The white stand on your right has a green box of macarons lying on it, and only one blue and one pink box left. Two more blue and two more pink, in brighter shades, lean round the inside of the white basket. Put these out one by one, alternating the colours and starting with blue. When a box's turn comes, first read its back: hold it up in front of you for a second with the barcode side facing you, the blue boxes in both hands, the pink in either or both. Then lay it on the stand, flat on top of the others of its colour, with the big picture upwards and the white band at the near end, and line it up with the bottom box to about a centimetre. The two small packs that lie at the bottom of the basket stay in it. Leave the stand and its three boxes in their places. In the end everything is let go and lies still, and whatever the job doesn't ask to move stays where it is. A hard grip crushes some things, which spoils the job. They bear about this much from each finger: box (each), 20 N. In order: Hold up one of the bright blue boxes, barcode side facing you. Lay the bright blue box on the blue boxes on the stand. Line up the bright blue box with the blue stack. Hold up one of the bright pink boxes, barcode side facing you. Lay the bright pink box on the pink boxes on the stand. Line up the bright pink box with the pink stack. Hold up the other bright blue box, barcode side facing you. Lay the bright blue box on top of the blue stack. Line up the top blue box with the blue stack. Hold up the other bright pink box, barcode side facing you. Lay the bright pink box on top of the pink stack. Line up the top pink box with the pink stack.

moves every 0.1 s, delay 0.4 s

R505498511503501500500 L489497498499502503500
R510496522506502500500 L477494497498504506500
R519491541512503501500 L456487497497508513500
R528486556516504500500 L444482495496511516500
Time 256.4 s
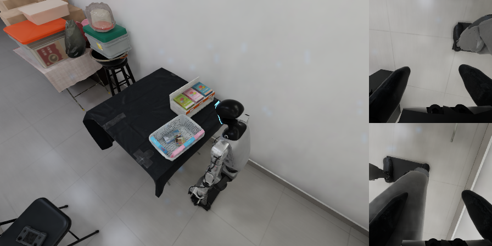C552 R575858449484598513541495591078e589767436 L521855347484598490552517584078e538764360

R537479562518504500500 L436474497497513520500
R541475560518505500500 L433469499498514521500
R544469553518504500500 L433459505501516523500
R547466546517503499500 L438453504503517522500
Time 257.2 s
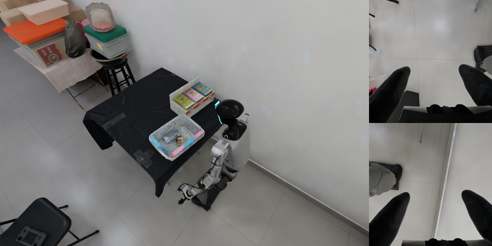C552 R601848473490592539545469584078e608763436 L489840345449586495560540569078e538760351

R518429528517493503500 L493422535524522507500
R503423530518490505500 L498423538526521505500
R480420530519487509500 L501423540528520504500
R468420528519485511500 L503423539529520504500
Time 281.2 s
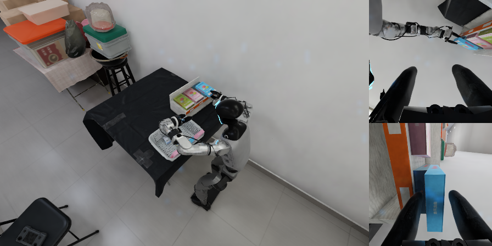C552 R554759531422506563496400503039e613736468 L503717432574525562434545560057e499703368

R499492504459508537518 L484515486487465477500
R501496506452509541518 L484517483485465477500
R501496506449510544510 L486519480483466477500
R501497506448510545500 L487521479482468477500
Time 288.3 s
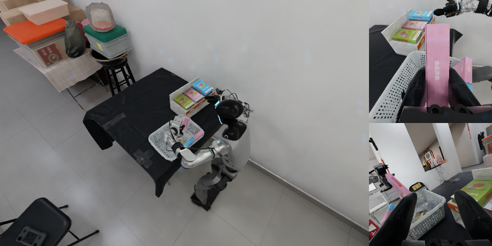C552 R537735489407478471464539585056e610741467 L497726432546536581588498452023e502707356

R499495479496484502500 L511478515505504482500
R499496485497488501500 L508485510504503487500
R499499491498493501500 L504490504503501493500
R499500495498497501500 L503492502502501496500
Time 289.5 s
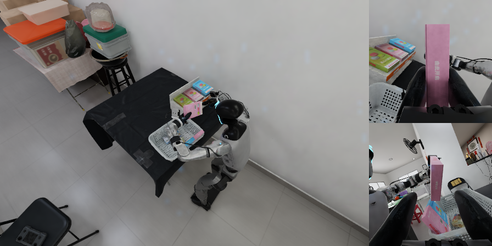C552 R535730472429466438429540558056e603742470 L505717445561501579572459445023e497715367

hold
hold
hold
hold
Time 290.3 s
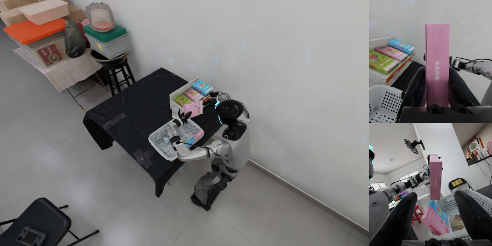C552 R535730471430465438429540558056e602742470 L506717446561500579572459444023e497715367

R479492480500499500495
R476492477499499499495
R478492479499499499491
R481494481499500499491
R487496487500500499491
R491498490500500500491
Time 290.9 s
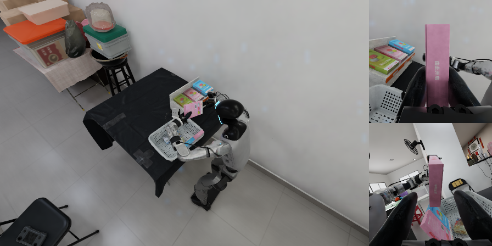C552 R529728466430465438429540557052e600744470 L506717446561500579572459444023e497715367

R495499495500500500491
R497500497500500500491
R499500499501500500491
R500499499500500500491
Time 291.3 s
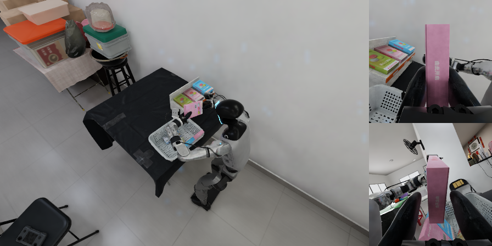C552 R523726461430465438429541557040e597745470 L506717446561500579572459444023e497715367

R500500500500500500491
R500500500500500500491
R500500500500500500491
R500500500500500500495
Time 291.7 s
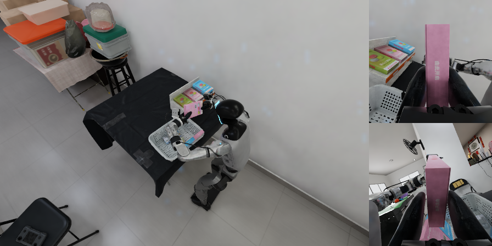C552 R523726460430465438429541557028e597745470 L506717446561500579572459444023e497715367

R500500500500500500495
R500500500500500500495
R500500500500500500506
hold
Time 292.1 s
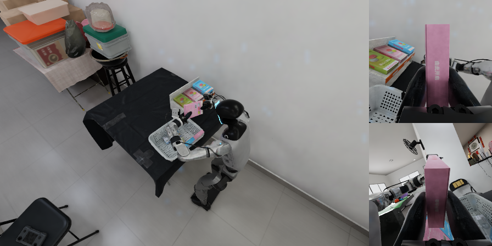C552 R522726460430465438429541557024e597745470 L506717445562500579572459444023e497715367

hold
L499500501500500500525
L499500501500500500525
L500500500500500500516
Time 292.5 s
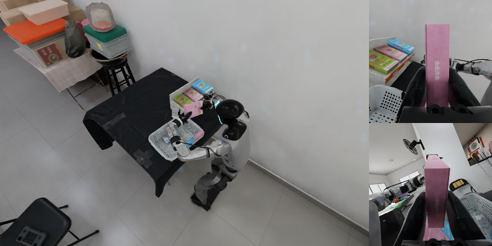C552 R522726460430465438429541557024e597745470 L506717445562500579572459444023e497715367

hold
hold
hold
hold
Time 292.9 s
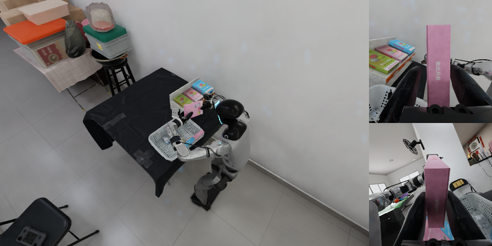C552 R522726460430465438429541557024e597745470 L506717446561500579572459444046e497715367

L494500492501500500511
L488500484500500500511
L481501477500500500507
L478501474
R498502504507504499500 L479503476
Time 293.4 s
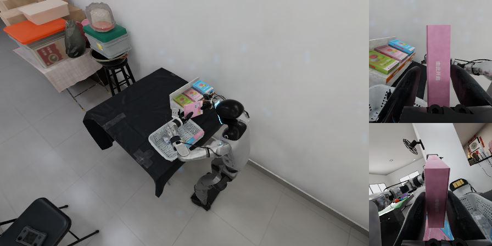C552 R522726460430465438429541557024e597745470 L506717445562500579572459444050e497715366

R496504508513508498500 L482504479e502506493
R492507517524516497500 L487504485e501507496
R491506523531521497500 L490501489
R490508529537524496500 L495498494
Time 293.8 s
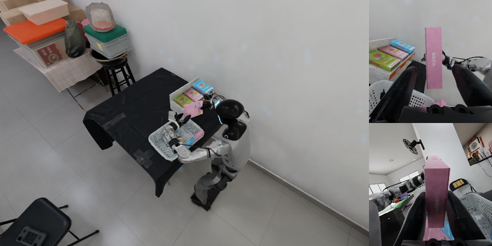C552 R522726460429466438429541558024e597745470 L499716437562499578572461443057e498714364

R490509532540525496500 L497501497
R491509535542526496500 L498501499
R492509537543526496500 L499501499
R495508539543526496500 L499501499
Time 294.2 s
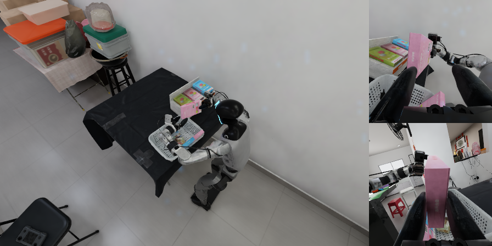C552 R520729467416488447446521581024e600741472 L496717433562500579572460443057e498716362

R496507540543525496500
R500509542543525496500
R502509543543525496500
R506511545544526496500
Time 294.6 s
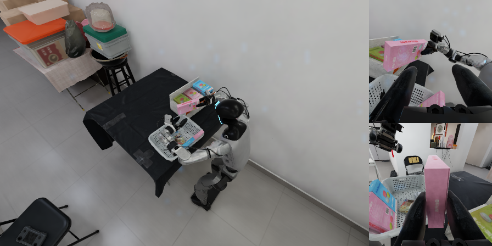C552 R517732478404514475472480594024e603735473 L495717433562500579572460443057e498715362

R509511546544526495500
R516515547543526493500 Le500506500
R521517548543526492500 Le500506500
R526518545541526491500
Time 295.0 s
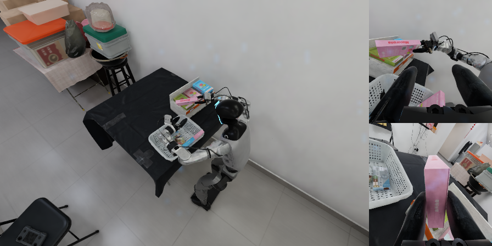C552 R517736492403522512495438578024e606732473 L495717432562500579572460444057e498716362

R528517541539525490500
R528515533533521491500
R526512527528517491500
R519505519521512494500
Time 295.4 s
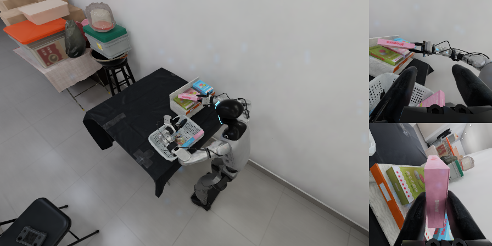C552 R522743506414516549506409541024e607732472 L495717432561500579572459444057e498717362

R514502514516508495500
R509498508510505498500
R505495505507502499500
R503495503504501500500
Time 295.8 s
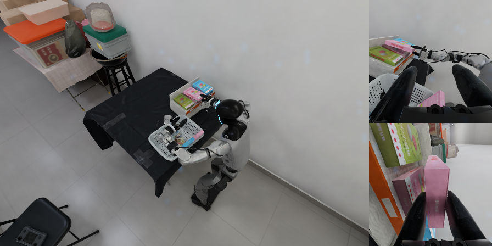C552 R530750515427506568501401511024e606735472 L495717432562500579572460444057e498717362

R502495503504501500500
R502495503504501500500
R502495503504501500500
R501496502
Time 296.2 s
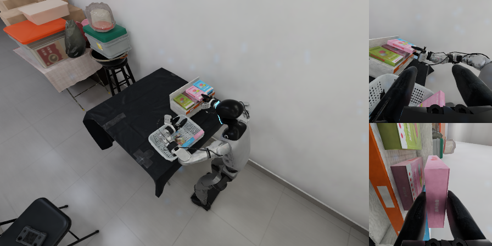C552 R532750517429504571499400505024e606736471 L495717432562500579572460444057e498717362

R501497501
R501498501
hold
hold
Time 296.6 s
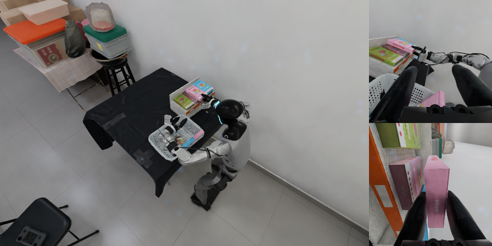C552 R532750517430502571499400503024e606736471 L495717432562500579572459444057e498717362

hold
R500506501
R499514501
R499520501
R498522500
R497515500
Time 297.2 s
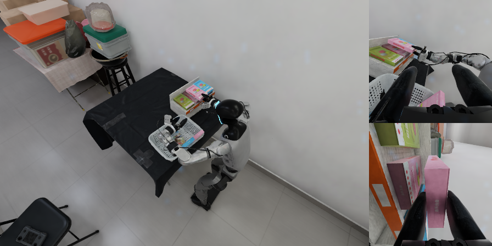C552 R532749517430501571499400501024e606736471 L495717432562500579572459444057e498717362

R497511500
R497506499499500500516
R498504498499500500516
R498502498499500500511
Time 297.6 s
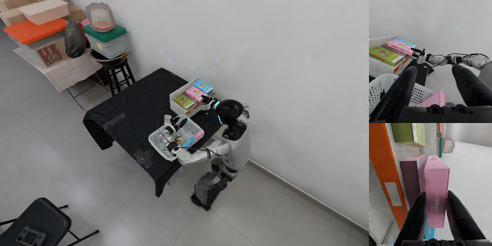C552 R533756518430501572499400501024e605739471 L495717432562500579572459444057e498717362

R498503497
R498504497
R497504497
R498503498
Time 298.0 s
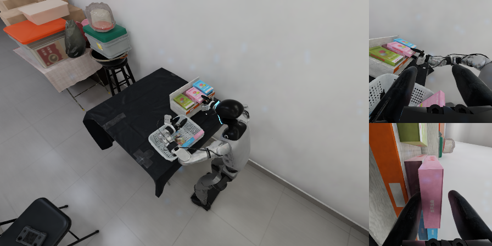C552 R532756518431501572500400501039e604740470 L495717432562500579572459444057e498717362

R499502499
hold
hold
hold
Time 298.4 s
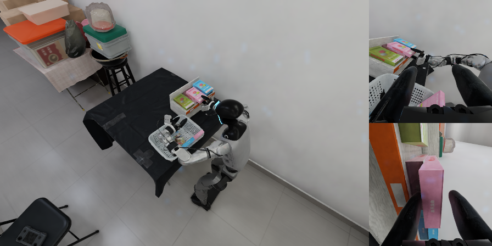C552 R532757518431501572500400501039e604740470 L495717432562500579572459444057e498717362

R507501493 L499506495502500504500
R514501486 L499512490503500509500
R518498481 L499522481505501518500
R518493481 L500527476507502524500
R511493489488501514500 L500533470506503530500
R505494496475503526500 L501535468506504533500
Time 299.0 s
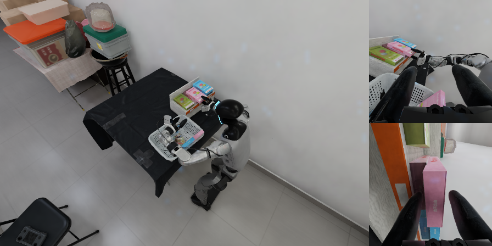C552 R534759515430504572498400503039e606740470 L495719431561501579573461444057e499718361

R500495501461504538518 L502536466503506536500
R500496502454505543518 L502537465502507536500
R501495503451505546510 L502535465500508534500
R501495504451506547500 L502534467499509532500
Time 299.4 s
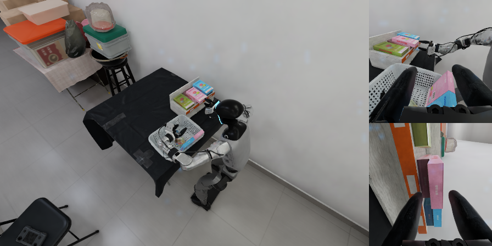C552 R539758511431504572510402515039e611741466 L494731421560515578580487441057e501719355

R501496504453506545500e494527478 L501528472498508526500
R502498503456505542500e491525479 L500524477498506522500
R499498505468503530500 L499517483499504515500
R496496508480501520500 L500513487499503510500
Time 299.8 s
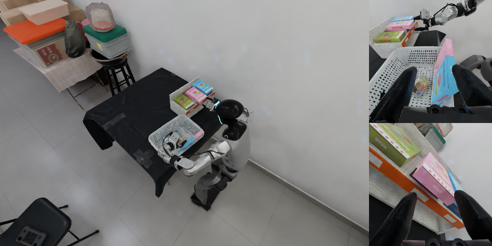C552 R538758511433510573555442559056e612748461 L496744409557538573573517434057e505718349

R490497511490500509500 L500507492499502505500
R487500512495500503500 L499504495498500502500
R486500511 L499502496
R486502509 L499502497
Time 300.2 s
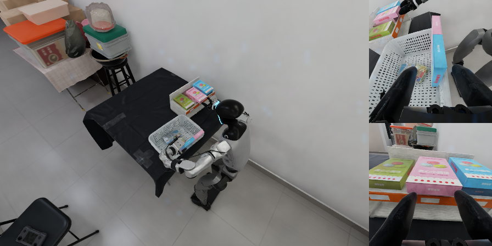C552 R538757513432513572572495569056e608755456 L496751403553549569564531430057e506718346

R489502506 L499502497
R491502503 L500502497
R495502500 L500502498
R497501499
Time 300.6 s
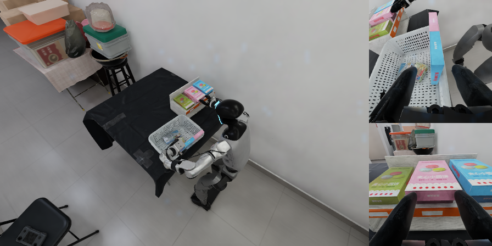C552 R533756518432513572573501569056e604755459 L496751402552550569563532429057e506718346

R505499493
R510496488
R515488482
R515480481
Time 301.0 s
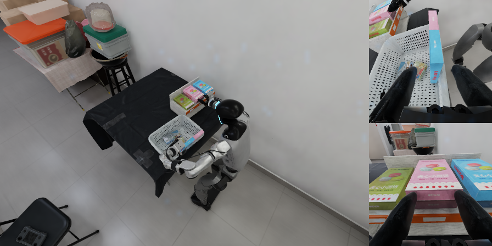C552 R531756519432515572573501569056e602755460 L496752402552551568564531429057e506717346

R512479483
R508480487
R503488492
R501494496
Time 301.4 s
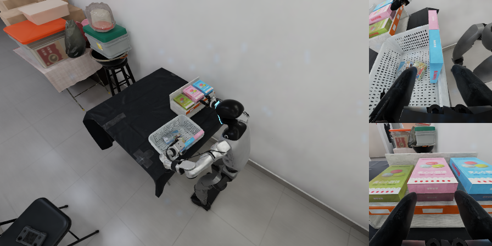C552 R536754514432515572572499569056e606754458 L496752402552551568564530429057e506717346

R500499498
hold
R500500498
R500500498
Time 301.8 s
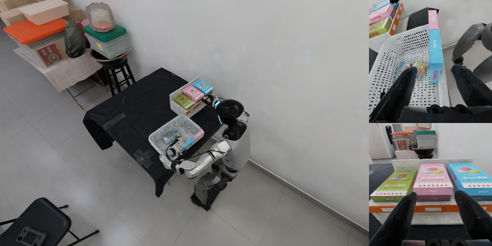C552 R538749512431514571572500569056e609753458 L496752402552551568564530429057e506717346

hold
hold
hold
L505505507
L510509514501500501500
